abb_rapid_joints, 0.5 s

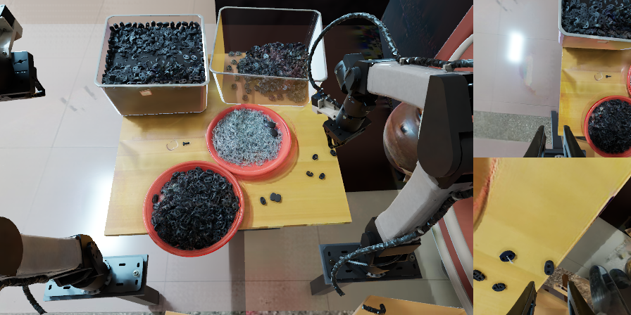R joints 3 100 62 -52 0 -27, 296 -283 46, 1 1 -100, 51 -86 0, 32. L joints 13 77 96 -85 6 8, 271 346 303, 43 -1 -90, 6 -100 4, 20. Camera -121 5 714, 50 -3 -87, -6 -100 0
T_ROB_R: MoveAbsJ [3.4,99.5,62.2,-52.1,-0.3,-27.2], vmax, fine, tool0;
T_ROB_R: g_MoveTo 32.2;
T_ROB_L: MoveAbsJ [13.3,77.4,96.5,-84.6,6.3,8.3], vmax, fine, tool0;
T_ROB_L: g_MoveTo 19.8;

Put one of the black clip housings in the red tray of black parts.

T_ROB_R: MoveAbsJ [3.4,99.6,62.2,-52.6,-0.2,-27.2], vmax, fine, tool0;
T_ROB_R: g_MoveTo 31.4;
T_ROB_L: MoveAbsJ [13.6,76.9,97.4,-82.9,6.9,10.2], vmax, fine, tool0;
T_ROB_L: g_MoveTo 20.5;
